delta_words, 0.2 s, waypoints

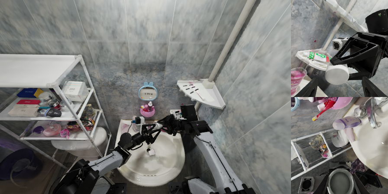R 97 588 359, -74 57 36, 42 80 -42, 37. L 72 596 340, 87 -16 47, 31 -55 -77, 72. Camera 867, 1 71 71, 100 -2 0

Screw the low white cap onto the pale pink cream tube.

R close 37 L right 9 up 4 away 11 tipaway 1 ccw 1 tipleft 1 close 1
